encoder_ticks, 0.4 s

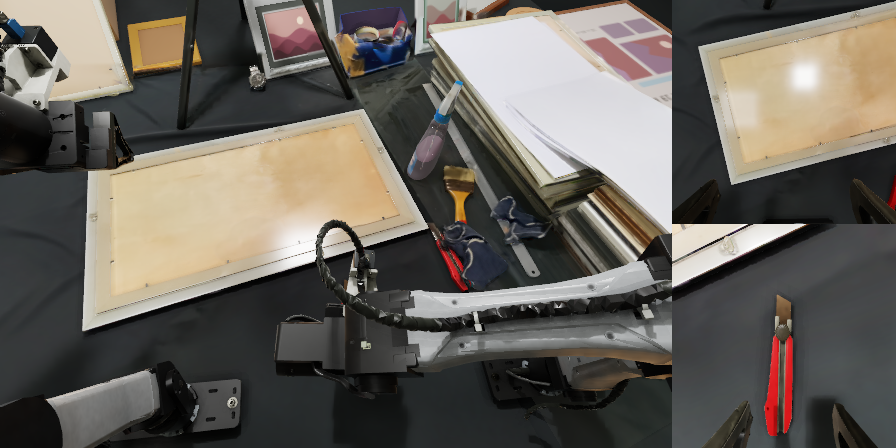R joints 84 107 78 -62 24 93, 102 16 83, 40 -5 -91, -15 -99 -1, 57. L joints 12 77 97 -84 7 11, 278 353 304, 45 -1 -89, 0 -100 2, 93. Camera -17 80 624, 49 -8 -87, -9 -100 4
3005,3261,2934,1341,2323,3107,57,2190,2928,3155,1098,2124,2172,93

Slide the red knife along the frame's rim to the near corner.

3015,3287,2955,1323,2340,3126,56,2190,2928,3155,1098,2124,2172,93
